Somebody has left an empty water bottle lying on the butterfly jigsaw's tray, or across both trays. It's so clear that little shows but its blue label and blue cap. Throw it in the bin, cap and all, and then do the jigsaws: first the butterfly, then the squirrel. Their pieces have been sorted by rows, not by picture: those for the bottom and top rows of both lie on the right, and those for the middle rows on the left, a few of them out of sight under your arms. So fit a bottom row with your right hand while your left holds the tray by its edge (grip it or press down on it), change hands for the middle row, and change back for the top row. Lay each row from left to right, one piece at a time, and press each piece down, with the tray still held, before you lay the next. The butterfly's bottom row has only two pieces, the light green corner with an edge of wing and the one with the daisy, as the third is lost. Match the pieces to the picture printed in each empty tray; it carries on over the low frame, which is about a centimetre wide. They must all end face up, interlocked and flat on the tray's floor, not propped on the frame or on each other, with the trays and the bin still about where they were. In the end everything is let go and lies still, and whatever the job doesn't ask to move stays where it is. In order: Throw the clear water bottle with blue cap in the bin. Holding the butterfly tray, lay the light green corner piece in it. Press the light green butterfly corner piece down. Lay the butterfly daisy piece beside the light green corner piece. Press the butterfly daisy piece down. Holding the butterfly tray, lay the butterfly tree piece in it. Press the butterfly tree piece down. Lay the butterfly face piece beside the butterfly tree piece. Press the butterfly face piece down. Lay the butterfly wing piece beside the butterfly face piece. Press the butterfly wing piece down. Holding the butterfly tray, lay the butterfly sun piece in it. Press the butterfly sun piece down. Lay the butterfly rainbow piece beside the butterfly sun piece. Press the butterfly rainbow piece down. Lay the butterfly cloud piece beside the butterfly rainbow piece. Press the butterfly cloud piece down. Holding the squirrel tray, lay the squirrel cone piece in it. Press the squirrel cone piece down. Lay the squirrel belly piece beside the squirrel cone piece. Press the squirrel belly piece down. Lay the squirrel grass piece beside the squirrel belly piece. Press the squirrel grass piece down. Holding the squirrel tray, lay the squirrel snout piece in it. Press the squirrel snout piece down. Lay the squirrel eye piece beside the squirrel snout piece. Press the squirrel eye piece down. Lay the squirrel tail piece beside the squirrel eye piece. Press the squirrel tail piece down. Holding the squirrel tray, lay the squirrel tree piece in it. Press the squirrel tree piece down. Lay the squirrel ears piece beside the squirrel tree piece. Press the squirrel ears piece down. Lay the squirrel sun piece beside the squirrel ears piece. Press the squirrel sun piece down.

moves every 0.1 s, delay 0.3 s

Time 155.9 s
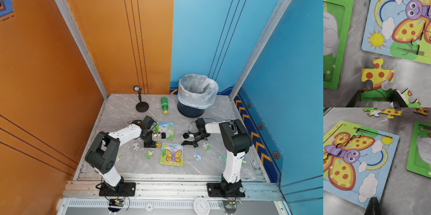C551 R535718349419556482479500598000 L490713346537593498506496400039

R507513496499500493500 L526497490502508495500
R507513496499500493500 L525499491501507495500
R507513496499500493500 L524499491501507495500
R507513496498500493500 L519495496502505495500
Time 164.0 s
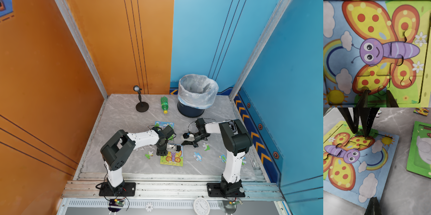C551 R535718349419556482479500598000 L506720336523597494487497401020

R508513496498500493500 L493511498498499507494
R508513496498500493500 L490514497498499507495
R507513496498500493500 L490513496498499507495
R507513496498500493500 L490513496498500507495
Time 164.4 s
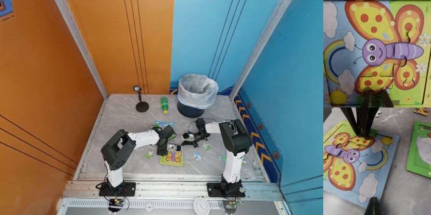C551 R535718349419556482479500598000 L507721336523597495487498401012

R508513496498500493500 L490513495498500507495
R508513496498500493500 L489513495498500507500
R507513496498500493500 L488513495497500507500
R507513496498500493500 L488513494497500507500
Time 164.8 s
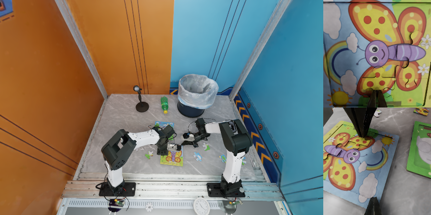C551 R535718349419556482479500598000 L507721337523597496488499401000

R507513496499500493500 L489513494497500507500
R508513496498500493500 L489513494497500507500
R508513496498500493500 L489513494497500507500
R507513496498500493500 L489513494498500507500
R508513496498500493500 L489513494497500507500
R508513496498500493500 L488513494497500507500
R508513496498500493500 L489513495498500507500
R507513496498500493500 L489513494498500507500
R507513496498500493500 L489513494497500507500
R508513496498500493500 L499493502502500500500
R507513496498500493500 L510473509507500493500
R507513496498500493500 L511470510507500492500
R508513496498500493500 L512467511508500492500
R508513496499500493500 L500471512506500494500
R507513496498500493500 L489474513505500496500
R508513496498500493500 L475476515504500498500
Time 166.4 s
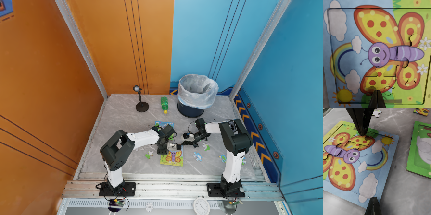C551 R535718349419556482479500598000 L508717338526596498488502401000

R508513496498500493500 L463478516503501500500
R507513496498500493500 L462484511501502501500
R507513496498500493500 L459488507500504502540
R508513496498500493500 L458490505500505502540
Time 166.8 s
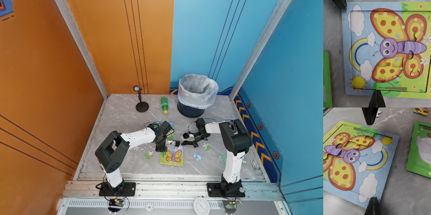C551 R535718349419556482479500598000 L503712343530595502491505401000

R508513496499500493500 L455490505500505502537
R508513496499500493500 L468490502500505502514
R507513496498500493500 L469491502500506502507
R508513496498500493500 L466491503500506501500
